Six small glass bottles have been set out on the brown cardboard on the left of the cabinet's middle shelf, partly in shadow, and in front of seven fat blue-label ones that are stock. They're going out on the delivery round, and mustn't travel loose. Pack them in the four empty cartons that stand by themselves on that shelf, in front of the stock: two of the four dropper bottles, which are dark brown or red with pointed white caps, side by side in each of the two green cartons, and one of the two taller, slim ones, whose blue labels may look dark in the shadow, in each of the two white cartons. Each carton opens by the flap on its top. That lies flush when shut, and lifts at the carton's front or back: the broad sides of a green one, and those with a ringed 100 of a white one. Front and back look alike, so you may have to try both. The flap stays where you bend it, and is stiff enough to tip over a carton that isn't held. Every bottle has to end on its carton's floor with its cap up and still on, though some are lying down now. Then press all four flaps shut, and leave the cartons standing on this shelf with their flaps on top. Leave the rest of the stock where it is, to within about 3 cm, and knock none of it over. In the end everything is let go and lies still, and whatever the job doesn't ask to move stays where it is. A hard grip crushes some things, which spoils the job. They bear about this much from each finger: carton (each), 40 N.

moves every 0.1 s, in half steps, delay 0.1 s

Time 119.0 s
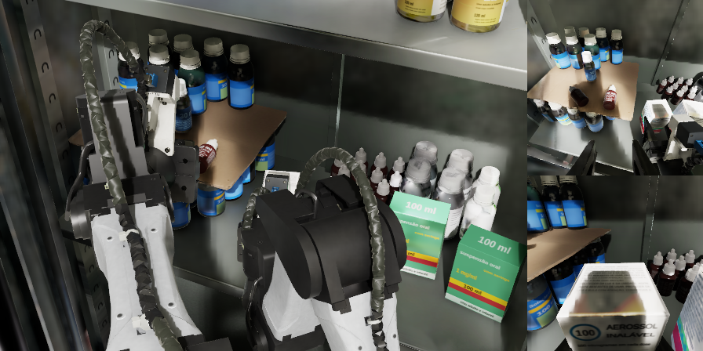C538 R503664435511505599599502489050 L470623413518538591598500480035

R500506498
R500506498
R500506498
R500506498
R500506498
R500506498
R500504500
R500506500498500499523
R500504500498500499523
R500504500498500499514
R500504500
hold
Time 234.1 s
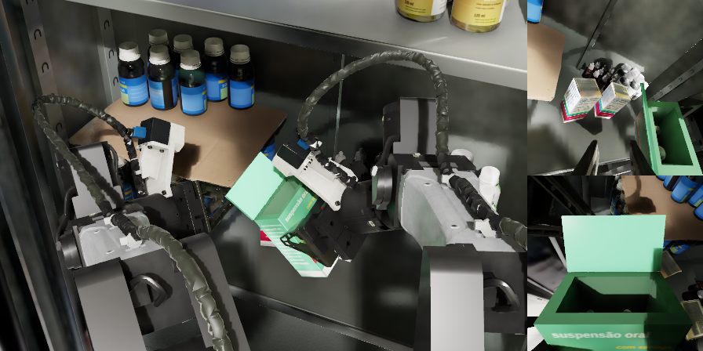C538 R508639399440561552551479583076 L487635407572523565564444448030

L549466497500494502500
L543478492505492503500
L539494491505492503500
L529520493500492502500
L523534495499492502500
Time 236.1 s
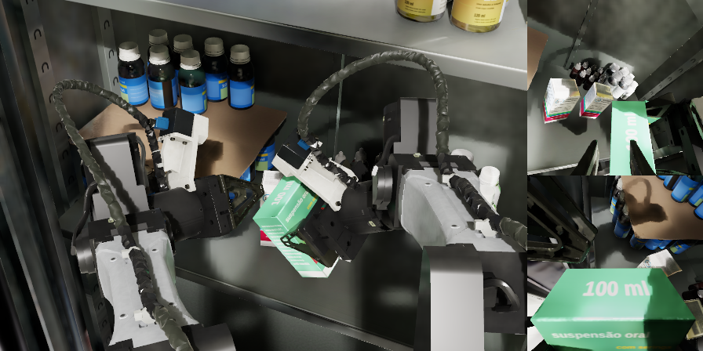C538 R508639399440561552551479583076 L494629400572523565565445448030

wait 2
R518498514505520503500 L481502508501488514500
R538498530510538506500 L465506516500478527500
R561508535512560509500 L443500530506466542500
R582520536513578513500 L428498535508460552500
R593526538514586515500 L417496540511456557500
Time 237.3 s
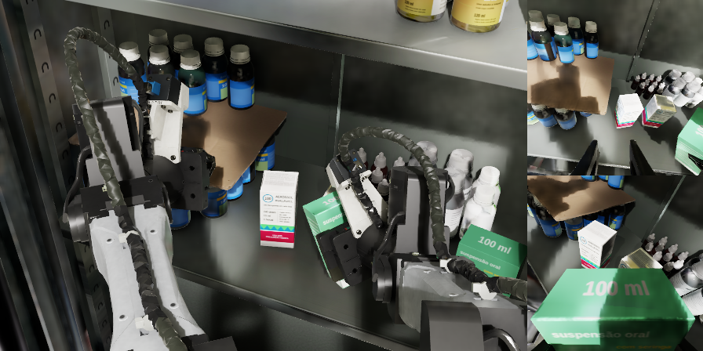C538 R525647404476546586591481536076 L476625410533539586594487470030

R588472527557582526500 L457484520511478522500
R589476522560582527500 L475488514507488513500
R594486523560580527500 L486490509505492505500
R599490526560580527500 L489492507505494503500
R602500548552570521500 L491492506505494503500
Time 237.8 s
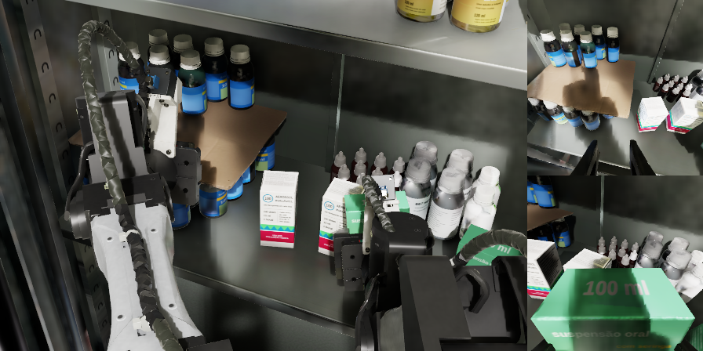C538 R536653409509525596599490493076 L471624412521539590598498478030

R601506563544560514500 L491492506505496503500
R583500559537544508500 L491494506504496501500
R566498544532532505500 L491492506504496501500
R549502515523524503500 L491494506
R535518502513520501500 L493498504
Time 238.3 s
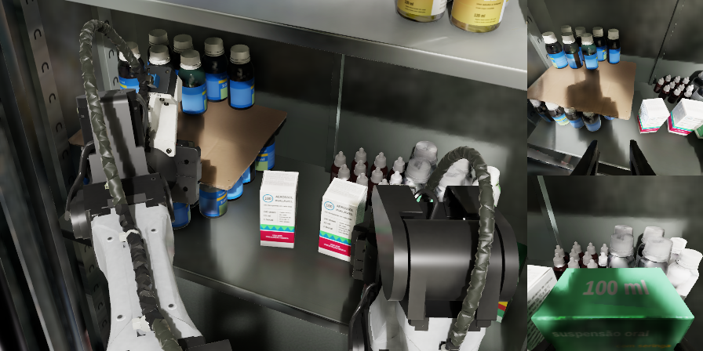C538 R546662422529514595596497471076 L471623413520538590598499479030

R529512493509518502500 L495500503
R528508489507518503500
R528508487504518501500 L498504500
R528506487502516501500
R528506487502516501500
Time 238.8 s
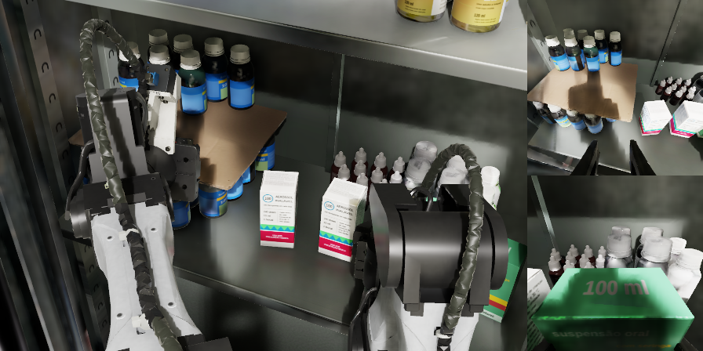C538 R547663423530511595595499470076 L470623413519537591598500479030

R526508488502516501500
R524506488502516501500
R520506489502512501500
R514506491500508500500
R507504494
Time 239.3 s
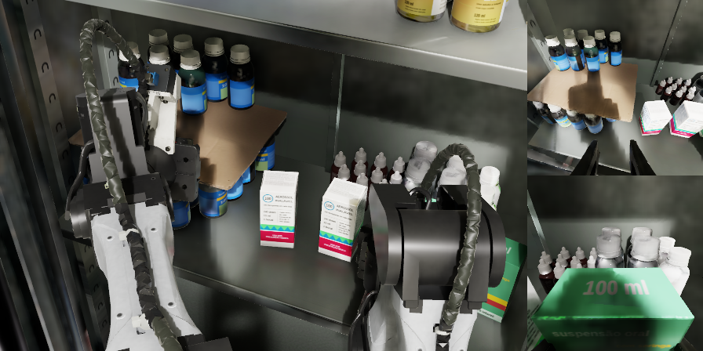C538 R550663422535509593593500464076 L470623413519537591598500479030

R501504496
R497504497
R495504497
R496504499
R496504499
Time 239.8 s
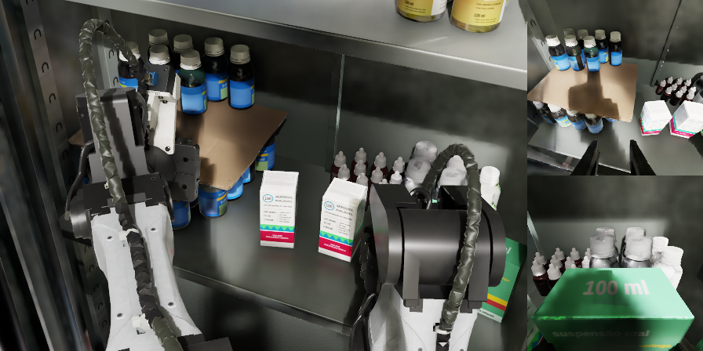C538 R551663421537509592593500462076 L470623413519537591598500480030

R496504499
R496504499
R496504501
R496504501
R496504501
R498504500
R498504500
R498504500
R498504500
R498504500498500500518
R498504500498500500518
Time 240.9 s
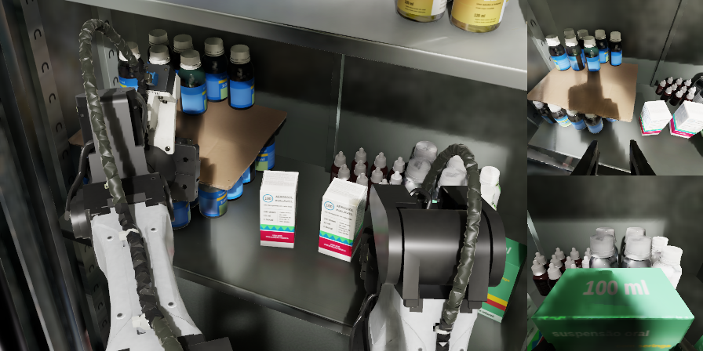C538 R551663421537509592593500462079 L470623413519537591598500480030

R498504500498500500512
hold
R502504500
R502504500
R502504500
hold
R495496481
R489490460498502500500
R483486442
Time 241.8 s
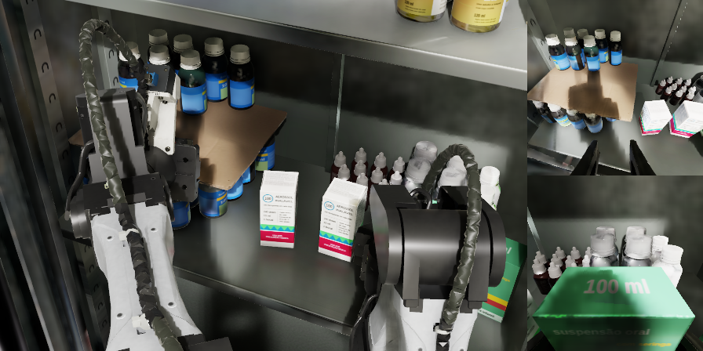C538 R551664420537510592593499463093 L470623413519537591598500480030

R478476439500504500500
R478458441500504500500
R482444440498504500500
R486430450504504501500
R486430458507504503500
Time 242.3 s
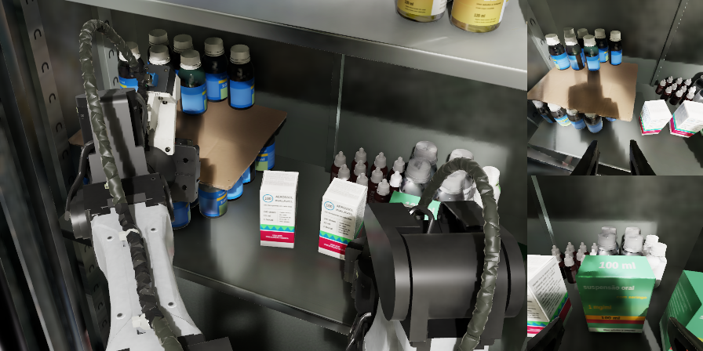C538 R546657408536511593593498464093 L470623413519537591598500480030

R492468475
R498498484494504501500
R504518491492504502500
R504518493492502502500
R503510493
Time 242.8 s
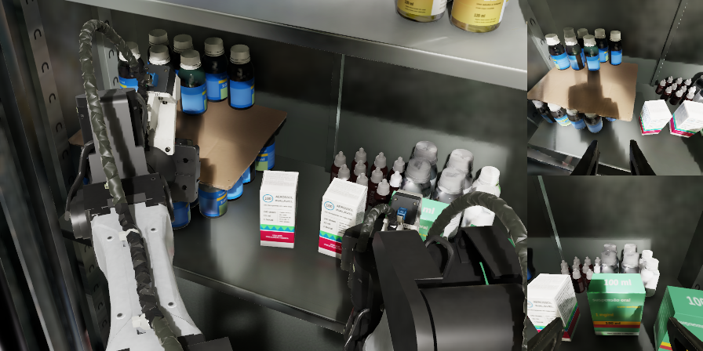C538 R544649405536508593593500463093 L470623413519537591598500480030

R503506495
R503502495
R501496498
R501494498
R502494500
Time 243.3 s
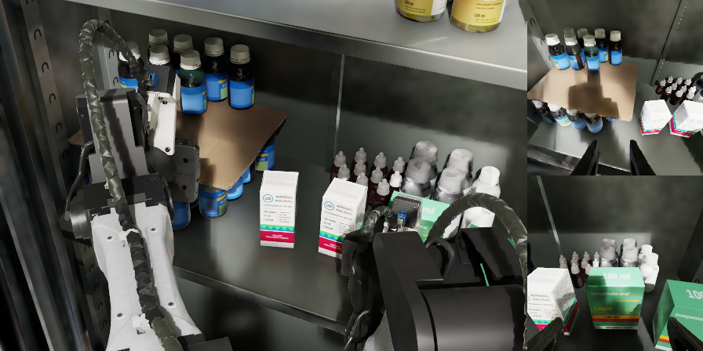C538 R544651404537510592593499463093 L470623413519537591598500480030

hold
hold
hold
hold
hold
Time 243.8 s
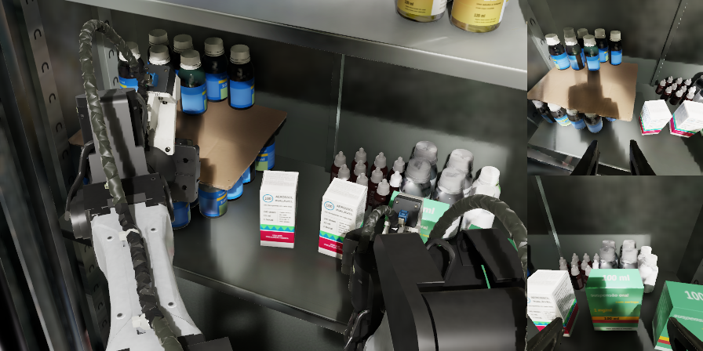C538 R544651404537510592593500463093 L470623413519537591598500480030

hold
hold
hold
hold
hold
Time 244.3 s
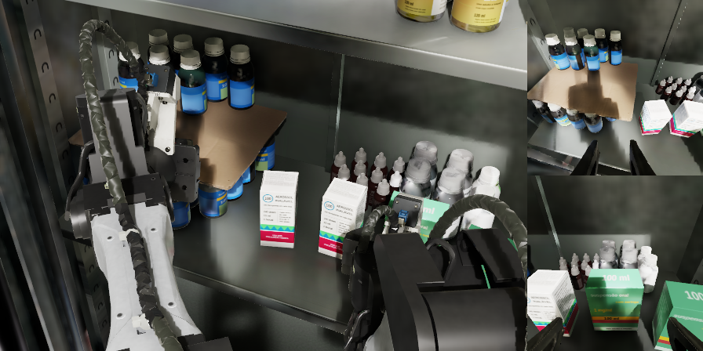C538 R544651404537510592593500463093 L470623413519537591598500480030

hold
hold
hold
hold
hold
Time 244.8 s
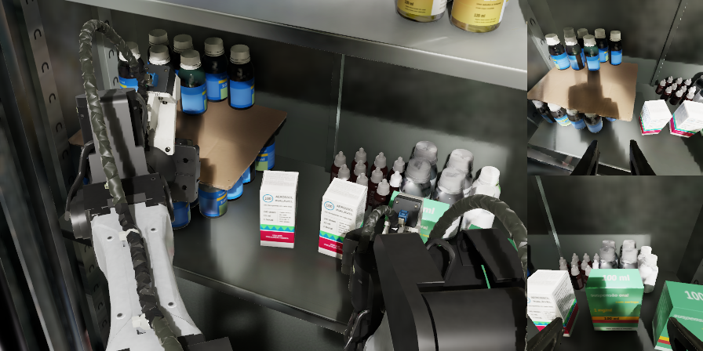C538 R544651404537510592593500463093 L470623413519537591598500480030

done
